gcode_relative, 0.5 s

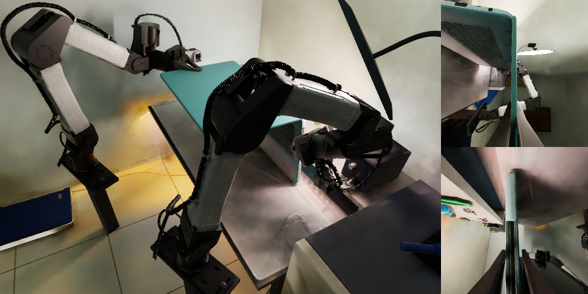R 355 -269 140, 34 70 -63, -92 37 -9, 26. L 338 73 246, 26 -97 -4, 5 -3 100, 6. Camera -214 -503 632, 57 51 -65, 66 -75 0

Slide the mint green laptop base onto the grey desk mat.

T1 G91 G1 X0.3 Y-0.7 Z-0.3 A-0.3 B0.2 C-0.1 S0.0
T2 G91 G1 X0.0 Y0.0 Z0.0 A0.2 B0.1 C0.0 S0.0
